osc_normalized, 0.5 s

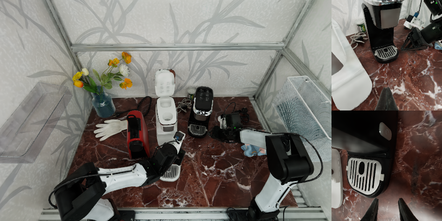R 407 -194 41, 48 41 -78, -8 -86 -50, 27. L 284 -2 150, 76 -52 -39, -56 -83 -1, 0. Camera -108 63 861, 65 1 -76, 0 -100 -1

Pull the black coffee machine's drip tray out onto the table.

[0.002, 0.003, -0.102, -0.014, 0.043, -0.008, 0.41, 0.004, 0.001, 0.005, -0.001, -0.004, 0.018, 1.00]
